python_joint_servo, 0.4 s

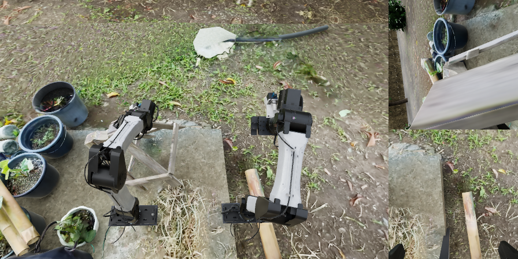R joints -13 77 96 -84 -5 -11, 272 -300 808, 44 -2 -90, -3 -100 0, 95. L joints -12 101 75 -55 -55 3, 365 316 668, 26 79 -56, -4 -57 -82, 57. Camera -104 -20 1483, 48 -1 -88, -2 -100 0
right.servo_j([-0.232, 1.345, 1.682, -1.465, -0.083, -0.183])
right.gripper.move(0.095)
left.servo_j([-0.204, 1.766, 1.308, -0.962, -0.968, 0.045])
left.gripper.move(0.057)

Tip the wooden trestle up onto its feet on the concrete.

left.servo_j([-0.416, 1.997, 1.337, -1.405, -1.221, -0.233])
left.gripper.move(0.072)
